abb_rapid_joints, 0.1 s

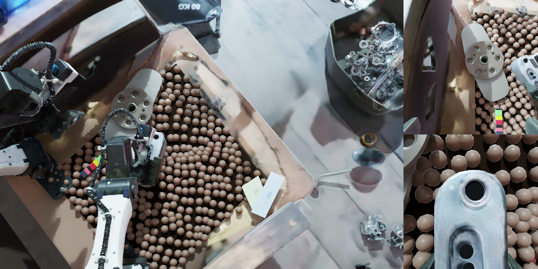R joints 50 79 40 -25 16 14, 226 0 57, 47 14 -87, 50 -86 13, 54. L joints -13 49 74 -81 -8 -11, 178 179 277, 56 0 -83, 0 -100 0, 93. Camera 214 -218 1123, 15 16 -98, 72 -69 0
T_ROB_R: MoveAbsJ [50.3,79.1,39.6,-25.4,15.8,14.5], vmax, fine, tool0;
T_ROB_R: g_MoveTo 54.5;
T_ROB_L: MoveAbsJ [-13.4,49.1,73.8,-81.2,-7.6,-11.2], vmax, fine, tool0;
T_ROB_L: g_MoveTo 93.1;

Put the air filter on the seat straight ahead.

T_ROB_R: MoveAbsJ [51.2,79.7,39.4,-24.9,19.1,14.5], vmax, fine, tool0;
T_ROB_R: g_MoveTo 72.9;
T_ROB_L: g_MoveTo 94.0;
